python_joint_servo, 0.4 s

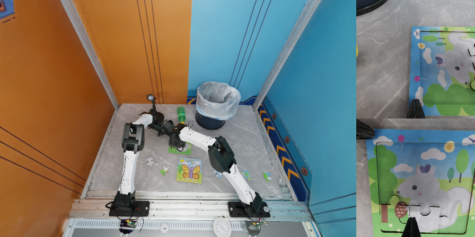R joints 49 139 120 -61 11 54, 361 62 38, 26 0 -97, -11 -99 -3, 0. L joints -7 147 116 -57 54 87, 465 106 18, -9 -81 -58, -99 10 1, 0. Camera -122 48 897, 64 1 -77, 1 -100 -1
right.servo_j([0.855, 2.430, 2.097, -1.060, 0.195, 0.949])
right.gripper.move(0.000)
left.servo_j([-0.130, 2.566, 2.018, -0.994, 0.949, 1.527])
left.gripper.move(0.000)

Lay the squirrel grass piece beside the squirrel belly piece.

right.servo_j([0.824, 2.168, 1.853, -0.999, 0.195, 0.863])
right.gripper.move(0.054)
left.servo_j([-0.130, 2.575, 2.003, -0.993, 0.908, 1.528])
